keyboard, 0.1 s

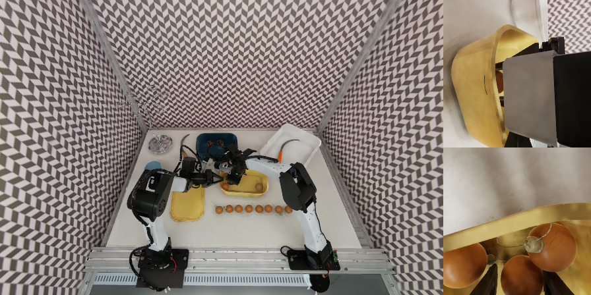R 47 856 470, -24 97 8, 35 1 94, 43. L -6 806 446, 94 32 15, 34 -92 -17, 0. Camera 882, 0 78 63, 100 0 0

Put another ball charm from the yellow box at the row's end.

R> x1
